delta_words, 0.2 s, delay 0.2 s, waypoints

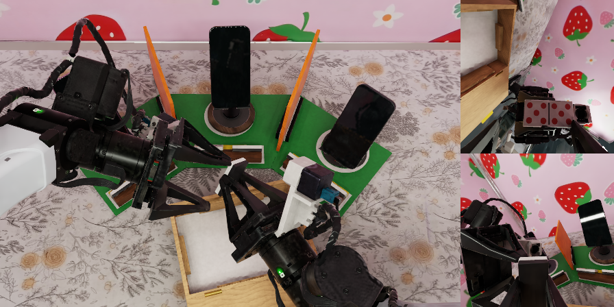R 5 541 291, -56 -11 82, 67 52 53, 26. L -28 541 292, 93 34 -14, 37 -84 40, 76. Camera 759, 0 85 53, 100 0 0

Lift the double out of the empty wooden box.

R left 6 down 2 near 4 ccw 2 close 7 L right 11 up 5 away 7 tipaway 2 cw 1 tipright 1 open 1
